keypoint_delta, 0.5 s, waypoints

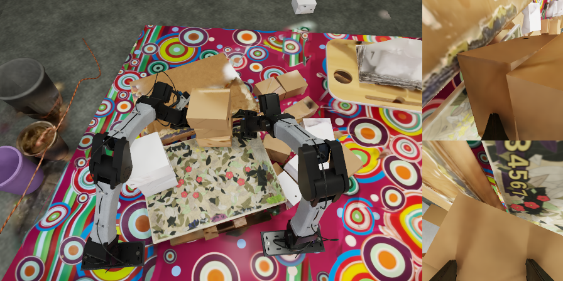R 81 827 481, -68 66 31, -3 41 -91, 64. L -70 846 499, 79 62 1, 60 -77 -22, 0. Camera 933, -1 89 45, 100 1 0

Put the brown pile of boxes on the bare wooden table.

R474499509487496485494491492 L507483493508488497510489497
